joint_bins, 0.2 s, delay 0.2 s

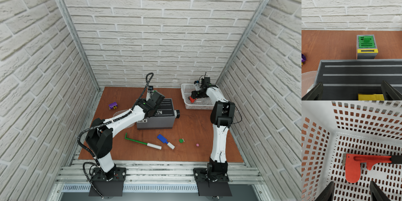R joints -4 138 122 -44 -8 -13, 587 -330 88, 50 9 -86, 18 -98 0, 56. L joints -44 98 81 -29 -39 -29, 399 72 234, 83 8 -55, 6 -100 -5, 89. Camera -140 71 865, 65 -1 -76, 0 -100 2

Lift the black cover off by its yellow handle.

128 128 128 128 128 128 150 122 128 128 128 128 127 239
